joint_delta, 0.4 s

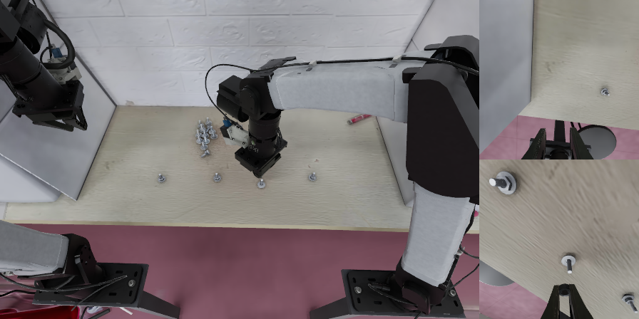R joints 48 113 87 -65 -2 0, 238 -33 64, -4 1 -100, 75 -66 -3, 11. L joints 9 82 80 -80 0 0, 263 349 192, 15 2 -99, 15 -99 0, 25. Camera -83 -5 556, 59 3 -81, 3 -100 -2

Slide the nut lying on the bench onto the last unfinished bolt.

R496494482524500496496 L500500500500500500501
